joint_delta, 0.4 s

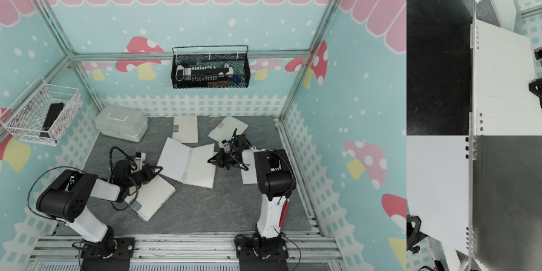R joints 8 111 59 -7 -57 35, 371 -107 70, 15 87 -47, -9 -46 -88, 1. L joints -12 95 20 49 37 -52, 325 138 71, 58 -73 -35, -7 -48 87, 2. Camera -130 -79 882, 64 1 -77, 0 -100 -1

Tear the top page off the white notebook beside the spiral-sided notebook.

R368523633142466235499 L524485493481536520498
